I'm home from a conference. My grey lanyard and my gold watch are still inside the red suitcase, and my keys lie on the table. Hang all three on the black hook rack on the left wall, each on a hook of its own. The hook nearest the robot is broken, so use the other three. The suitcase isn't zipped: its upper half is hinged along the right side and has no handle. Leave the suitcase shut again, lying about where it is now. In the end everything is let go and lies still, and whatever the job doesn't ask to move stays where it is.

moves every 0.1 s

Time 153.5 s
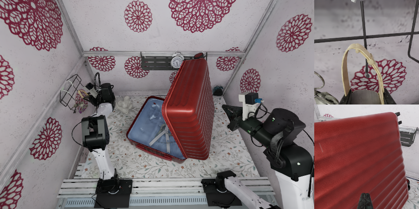C550 R570602338455518588589500545000 L383656400402510520520500598038

L492508508499504500490
L494511507499504500490
L495514506498504500490
L495514504498503500490
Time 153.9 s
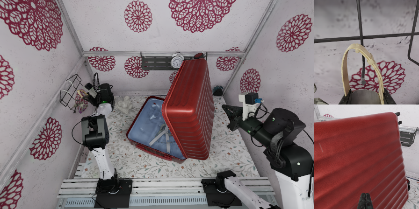C550 R570602338455518588589500545000 L381656401403509521521499598037

L495515503497503499490
L495517503497503499490
L495519502496503499490
L495521502497502499490
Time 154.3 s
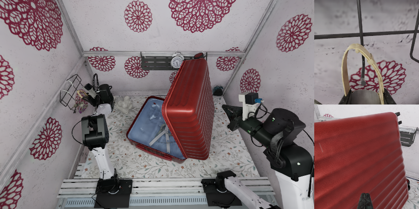C550 R570602338455518588589500545000 L380658401403509521521498598037

L496518502496502499490
L497515502497502499490
L498512501497503499490
L498510501497503499490
